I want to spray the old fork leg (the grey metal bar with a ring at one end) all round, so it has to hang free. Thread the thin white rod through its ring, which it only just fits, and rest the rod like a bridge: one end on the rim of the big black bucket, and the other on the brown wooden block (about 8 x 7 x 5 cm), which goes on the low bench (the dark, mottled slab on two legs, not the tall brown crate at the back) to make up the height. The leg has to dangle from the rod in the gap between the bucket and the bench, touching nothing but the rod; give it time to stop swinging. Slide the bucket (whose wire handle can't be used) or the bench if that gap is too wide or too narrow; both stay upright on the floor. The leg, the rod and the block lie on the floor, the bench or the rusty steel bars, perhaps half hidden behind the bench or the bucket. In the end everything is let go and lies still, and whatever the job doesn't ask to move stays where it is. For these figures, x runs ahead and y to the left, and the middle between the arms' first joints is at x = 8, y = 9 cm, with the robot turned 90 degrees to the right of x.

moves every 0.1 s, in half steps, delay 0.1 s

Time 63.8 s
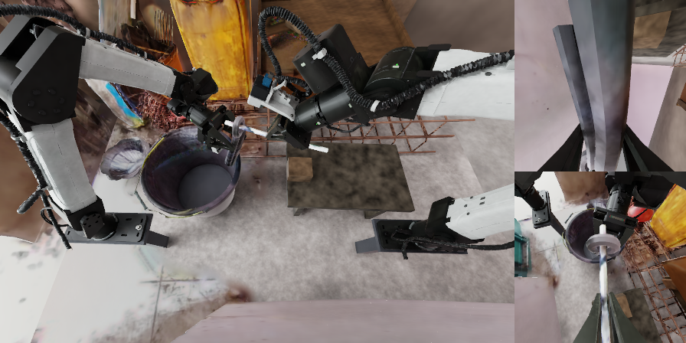C564 R500595318438576519527498596012 L485614324582524448550513585046

R485492505
R480492506
R478492508
R480492508
R480492506
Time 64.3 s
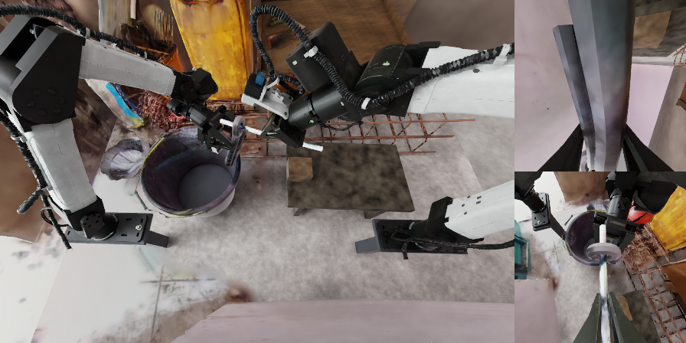C564 R497595319438576519527498596012 L485614324582523448550513585046

R487494505
R487494505
R485494505
R482494507
R480494506
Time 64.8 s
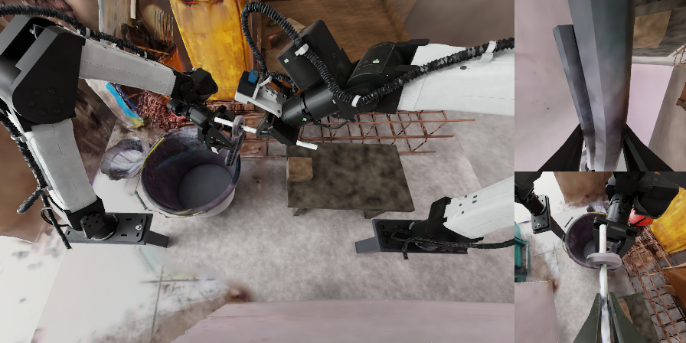C564 R494595320438576519527498596012 L485614324582523448550513585046

R482494507
R482492507
R482494507
R482494507
R485494505
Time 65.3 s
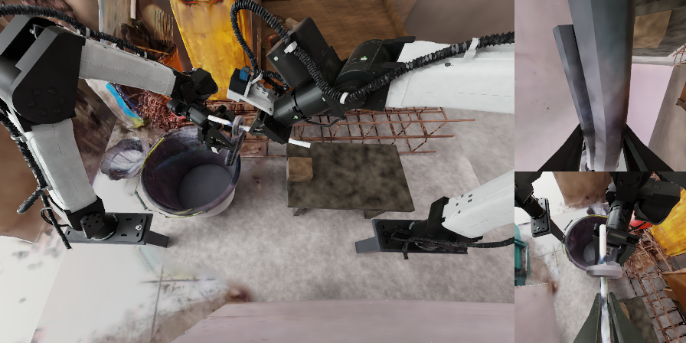C564 R490595321438576519527498596012 L485614324582523448550513585046

R489494502
R496496501
R500496500
R500496500
R500496500
R500496500
R500496500
